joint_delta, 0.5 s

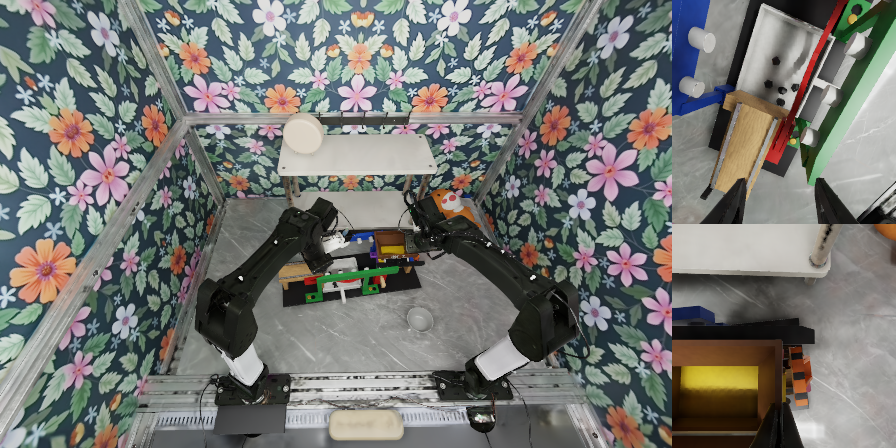R joints 24 91 79 -50 11 20, 372 -178 189, 49 0 -87, 3 -100 1, 4. L joints -30 96 91 -73 2 30, 302 124 193, 16 -11 -98, -87 -49 -9, 49. Camera -125 84 908, 63 -1 -78, -2 -100 0

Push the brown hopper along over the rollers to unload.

R497520531494488452496 L500500500500500500501
